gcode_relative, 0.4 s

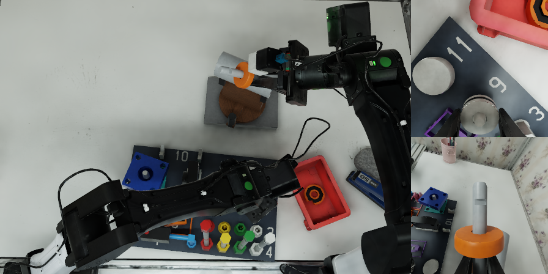R 345 -114 298, 19 83 -52, 96 -5 27, 14. L 183 -139 40, 17 -22 -96, -78 -63 1, 41. Camera -23 -23 990, 34 0 -94, 1 -100 1

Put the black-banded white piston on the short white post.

T1 G91 G1 X0.0 Y0.0 Z0.0 A0.0 B0.0 C0.0 S0.0
T2 G91 G1 X-0.7 Y0.1 Z-2.4 A0.0 B0.0 C0.0 S0.0
